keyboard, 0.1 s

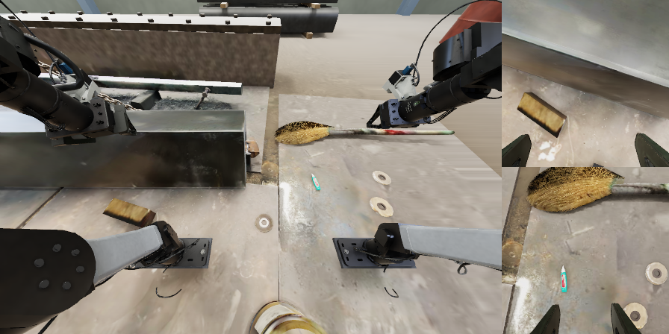R 396 271 370, 0 84 55, 100 -3 4, 46. L -353 236 280, -16 88 46, 95 1 32, 92. Camera 602, 0 80 60, 100 0 0

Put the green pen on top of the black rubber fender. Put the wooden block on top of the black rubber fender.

R> a10 f24 w2 i1 q1 x1 L> a14 f16 s14 i1 q5
